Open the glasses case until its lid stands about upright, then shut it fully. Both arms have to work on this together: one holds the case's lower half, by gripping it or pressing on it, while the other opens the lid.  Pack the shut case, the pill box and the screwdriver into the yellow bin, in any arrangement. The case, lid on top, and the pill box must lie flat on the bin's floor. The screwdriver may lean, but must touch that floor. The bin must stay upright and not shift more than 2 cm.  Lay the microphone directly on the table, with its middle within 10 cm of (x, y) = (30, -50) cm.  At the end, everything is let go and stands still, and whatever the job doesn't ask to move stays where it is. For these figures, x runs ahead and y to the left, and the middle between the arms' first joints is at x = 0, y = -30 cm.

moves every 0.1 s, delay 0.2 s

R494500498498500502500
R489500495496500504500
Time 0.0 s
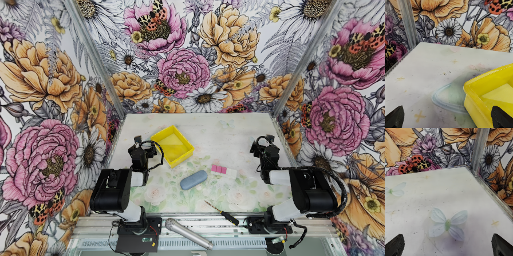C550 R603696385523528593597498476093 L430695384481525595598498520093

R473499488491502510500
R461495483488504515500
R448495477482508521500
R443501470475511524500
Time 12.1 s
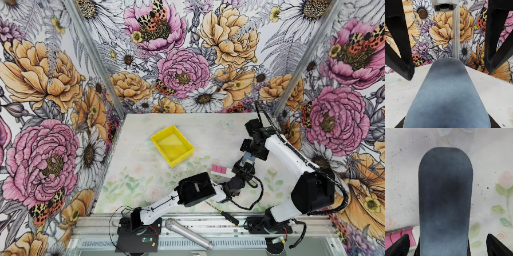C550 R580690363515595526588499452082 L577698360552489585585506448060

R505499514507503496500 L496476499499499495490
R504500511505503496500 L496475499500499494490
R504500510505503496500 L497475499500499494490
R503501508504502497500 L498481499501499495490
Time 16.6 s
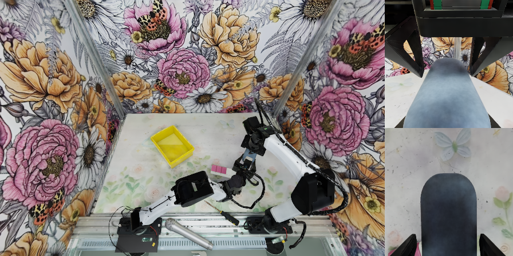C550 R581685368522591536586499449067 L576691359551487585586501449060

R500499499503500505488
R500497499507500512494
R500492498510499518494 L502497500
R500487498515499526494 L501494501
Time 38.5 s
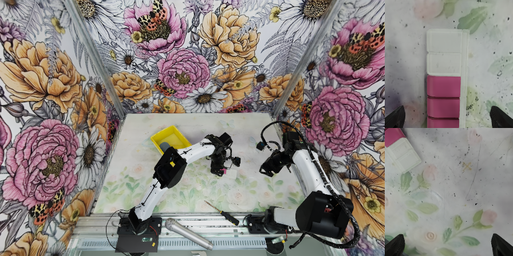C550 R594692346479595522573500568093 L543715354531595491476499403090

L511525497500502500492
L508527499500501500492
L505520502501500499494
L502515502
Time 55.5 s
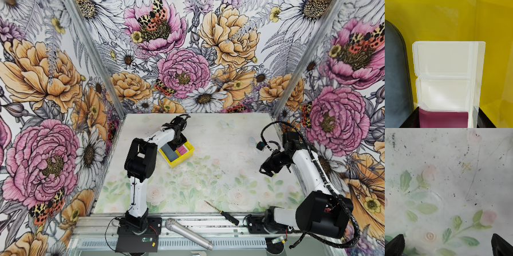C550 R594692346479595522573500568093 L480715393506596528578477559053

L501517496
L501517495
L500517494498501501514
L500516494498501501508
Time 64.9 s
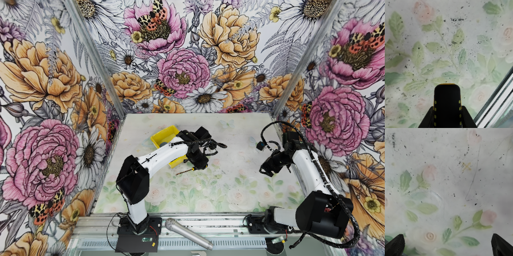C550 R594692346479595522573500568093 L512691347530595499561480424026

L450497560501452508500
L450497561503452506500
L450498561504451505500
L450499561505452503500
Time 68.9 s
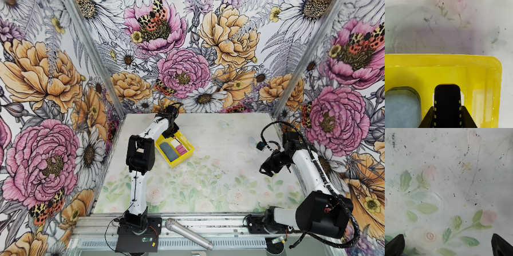C550 R594692346479595522573500568093 L465709409494594534579483559026

L502520507504500498500
L502514505503500499500
L502508504
L501506501
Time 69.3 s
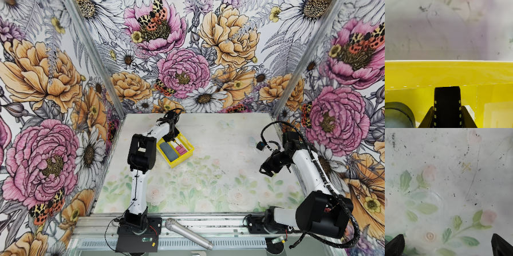C550 R594692346479595522573500568093 L465718410495593535579482559026

L501505499
L501506498
L501505498500500499514
L500505498500500499511
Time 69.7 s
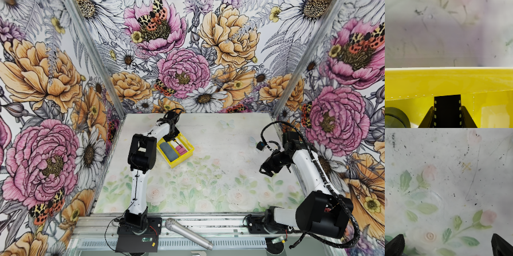C550 R594692346479595522573500568093 L466718411495593537579481559026

L500504498500500499507
L501502498
L501501498
L500501498
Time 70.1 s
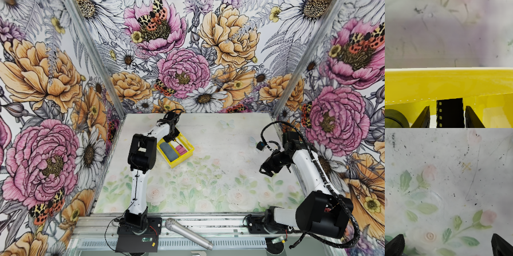C550 R594692346479595522573500568093 L466719411495593537579480559037

L500501498
hold
L501498499
L501498499
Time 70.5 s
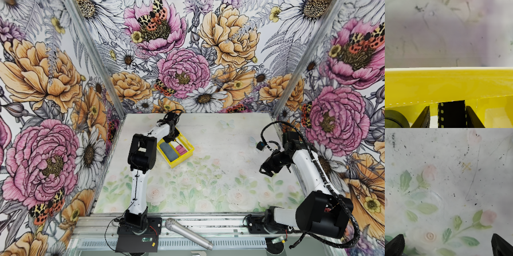C550 R594692346479595522573500568093 L465719411495593537578481559037

L501498500
L501497500
L501497500
L500497500
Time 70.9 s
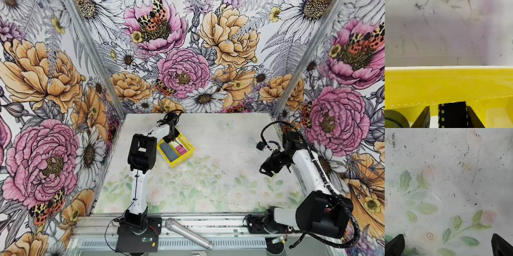C550 R594692346479595522573500568093 L465720410496593537578480559037

L500497500
R494499496 L500491500
R489499492499499500500 L500485500
R473499481499497499500 L499467499
R460500471499496498500 L498449499
R446500460499495497500 L493430494501501501500
R441500455498497497500 L487421487
R439501452497499497500 L474434466498502503500
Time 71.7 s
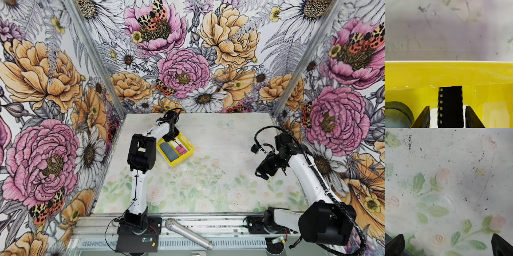C550 R585692341479595521568499573093 L465714410496593535578481559037

R440502453496502497500 L464451450495504505500
R442503455496504496500 L455475433492505508508
R442503457497506496500 L451492426490506509508
R442504460498507497500 L450499425490508509527
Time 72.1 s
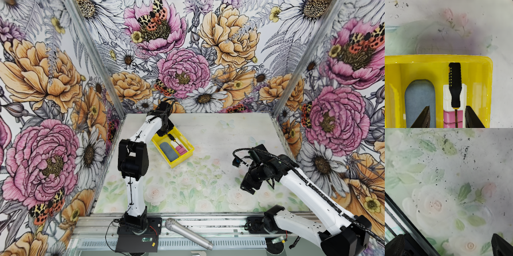C550 R562691324478596516555499583093 L458694402495592538578480559039

R439502463500507498500 L449499429491508509523
R433502466502507501500 L453497436493509509532
R428504467503505502500 L458497442494509509521
R426508466503504503500 L469499457495508507517
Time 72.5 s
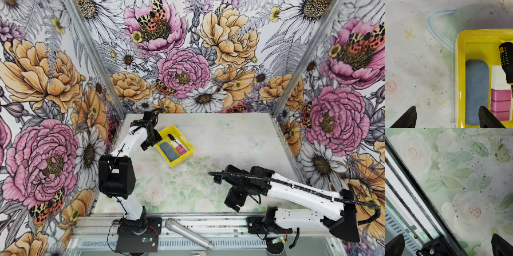C550 R546694309485598509549500587093 L443693381490595530580490559067

R424509464502503504500 L478500469495507506506
R423510462502501505500 L488501484495506505500
R422510461501500505500 L494503491496505504500
R429509464501499505500 L497502494496504503500
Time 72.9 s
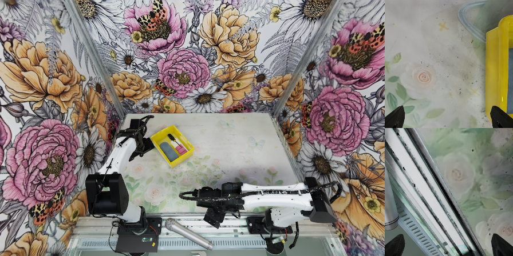C550 R522699293489599508545498589093 L431691365487595527583496555092

R436508467501498504500 L497502495497503503500
R454505476501499504500 L497501495497502503500
R466502484501500503500 L497501496497502503500
R482499493 L497501496498501502500
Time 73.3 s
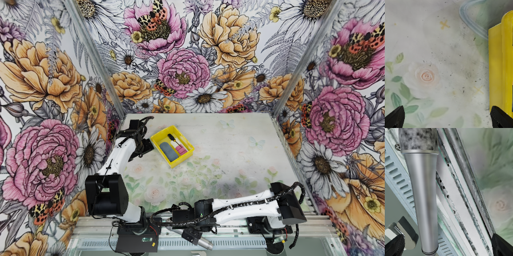C550 R501704281488599506541499591093 L431691364487595527585497553092

R489498497 L498501497
R495498498
R496498499
R496498499
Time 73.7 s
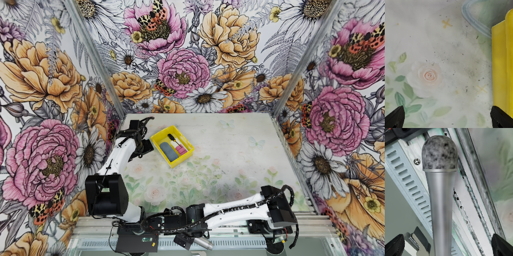C550 R495705278487599506542500591093 L430692363485596525586500552092

R496498499
R497498499
R498499500
hold
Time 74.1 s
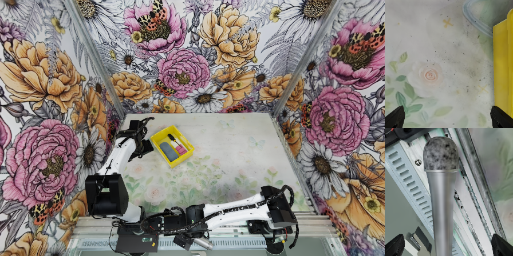C550 R495704278486599506542500591093 L430692363485596525586500552092

hold
hold
hold
hold
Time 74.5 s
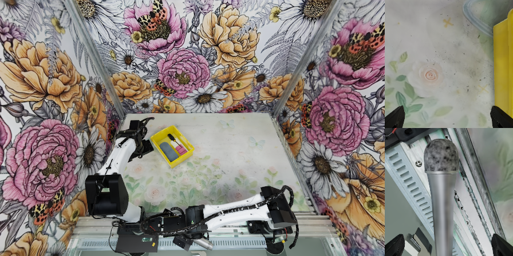C550 R494704278486599507542499591093 L430692363485596525586500552092

R499503499500500500495
R498505499500500500495
R495516497500500500488
R493525496500499501488
R492536496500499501488
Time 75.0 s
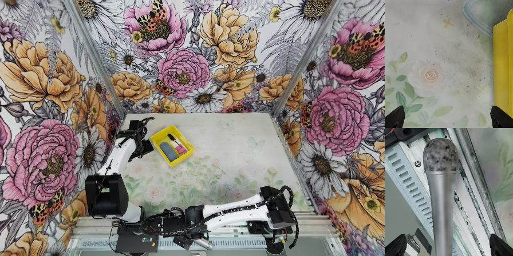C550 R494705278486599508542499591089 L430692363485596525586500552092

R495544497500500501490
R497543498500500501493
R497538498
R495525499
